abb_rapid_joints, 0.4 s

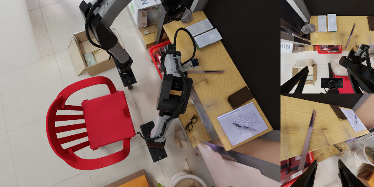R joints 58 126 88 -57 52 73, 317 28 512, 64 -47 -61, -34 -88 32, 51. L joints 13 78 98 -83 6 11, 279 277 766, 47 -1 -88, 0 -100 1, 93. Camera -26 -98 1232, 8 19 -98, 93 -37 0
T_ROB_R: MoveAbsJ [58.4,125.7,87.6,-57.5,52.5,73.1], vmax, fine, tool0;
T_ROB_R: g_MoveTo 51.0;
T_ROB_L: MoveAbsJ [13.1,77.7,98.4,-83.2,6.4,11.0], vmax, fine, tool0;
T_ROB_L: g_MoveTo 93.2;

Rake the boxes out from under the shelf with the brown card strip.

T_ROB_R: MoveAbsJ [64.9,134.6,87.6,-50.2,66.4,86.7], vmax, fine, tool0;
T_ROB_R: g_MoveTo 49.9;
